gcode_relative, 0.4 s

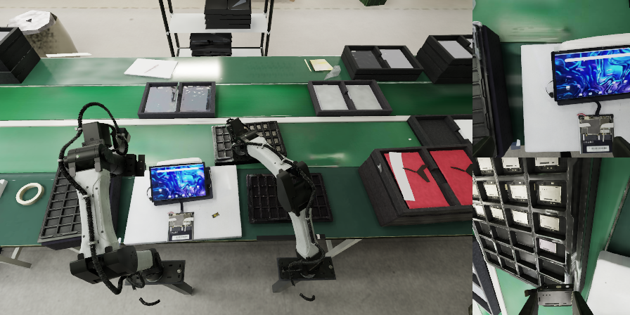R 472 -39 109, 46 9 -88, -88 -5 -47, 28. L 275 332 306, 45 1 -89, 0 -100 -1, 94. Camera -146 -5 990, 55 -2 -83, -3 -100 1

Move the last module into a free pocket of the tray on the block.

T1 G91 G1 X14.3 Y25.0 Z-10.8 A-1.0 B-0.9 C0.5 S22.9
